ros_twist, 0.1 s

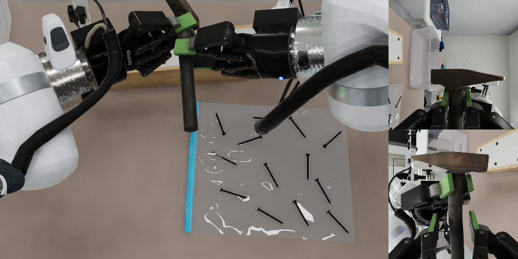R 447 -9 240, 25 89 -39, 12 -43 -90, 45. L 499 -6 238, 46 -89 -2, -1 -3 100, 23. Camera 15 -10 854, 45 -1 -89, -1 -100 0

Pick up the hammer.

right_twist: {linear: {x: 0.000, y: 0.000, z: 0.000}, angular: {x: 0.00, y: 0.00, z: 0.00}}
right_gripper: {position: 0.045}
left_twist: {linear: {x: -0.002, y: -0.001, z: 0.005}, angular: {x: 0.00, y: 0.00, z: 0.00}}
left_gripper: {position: 0.000}
